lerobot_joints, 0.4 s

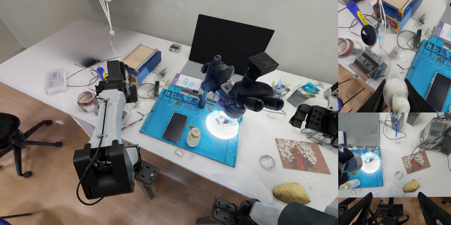R joints -13 77 98 -85 -6 -11, 272 -275 314, 45 0 -89, -2 -100 -1, 95. L joints 34 56 49 -46 1 1, 225 374 182, 50 31 -81, 53 -85 1, 40. Camera -127 16 719, 53 23 -81, 42 -91 1
{"right_j1.pos": -13.1, "right_j2.pos": 77.0, "right_j3.pos": 97.6, "right_j4.pos": -84.8, "right_j5.pos": -6.0, "right_j6.pos": -10.8, "right_grip.pos": 100, "left_j1.pos": 34.0, "left_j2.pos": 56.1, "left_j3.pos": 48.6, "left_j4.pos": -46.4, "left_j5.pos": 1.3, "left_j6.pos": 0.6, "left_grip.pos": 42}

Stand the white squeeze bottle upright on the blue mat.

{"right_j1.pos": -13.1, "right_j2.pos": 77.0, "right_j3.pos": 97.6, "right_j4.pos": -84.8, "right_j5.pos": -6.0, "right_j6.pos": -10.8, "right_grip.pos": 100, "left_j1.pos": 18.9, "left_j2.pos": 59.4, "left_j3.pos": 45.5, "left_j4.pos": -40.4, "left_j5.pos": -0.4, "left_j6.pos": -2.0, "left_grip.pos": 0}
